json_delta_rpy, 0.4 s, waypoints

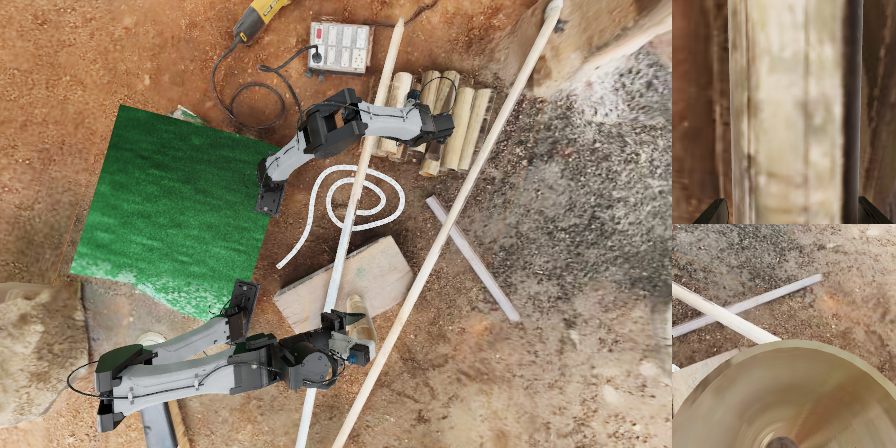R 355 -97 347, 82 28 -50, 31 -95 -2, 57. L 350 496 126, -21 47 -86, 98 7 -20, 68. Camera 244 98 957, -1 5 -100, 97 24 0

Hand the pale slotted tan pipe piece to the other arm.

{"right": {"position": {"x": 2.2, "y": 0.6, "z": -3.1}, "rotation": {"roll": -0.1, "pitch": 0.3, "yaw": 0.6}, "grip": 0.18}, "left": {"position": {"x": -5.5, "y": 1.1, "z": -12.2}, "rotation": {"roll": -0.5, "pitch": -2.4, "yaw": -0.6}, "grip": 0.73}}
